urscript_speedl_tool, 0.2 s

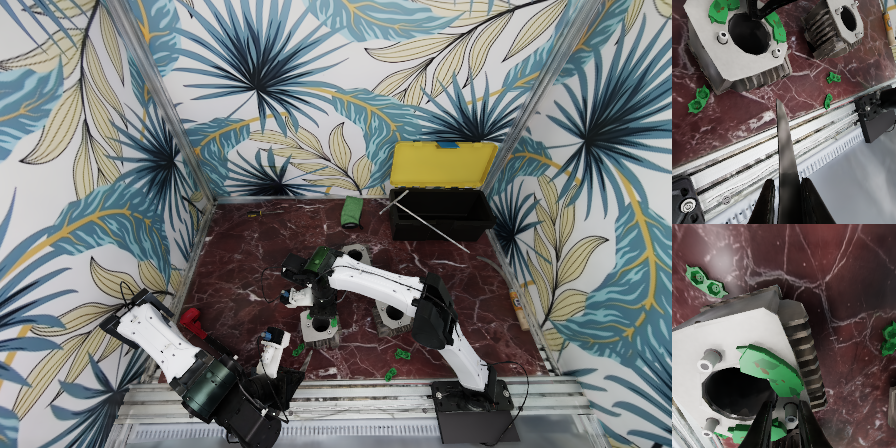R -22 773 303, 2 100 -1, 7 1 100, 19. L -81 709 127, 57 73 38, 82 -51 -26, 17. Camera 880, 1 78 62, 100 -1 0

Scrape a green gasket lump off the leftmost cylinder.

speedl(in_tool([0.000, -0.003, -0.015, 0.00, 0.03, 0.00]), a=5) # right
rq_move(201) # right
speedl(in_tool([0.000, 0.000, 0.002, 0.03, 0.02, 0.00]), a=5) # left
rq_move(255) # left
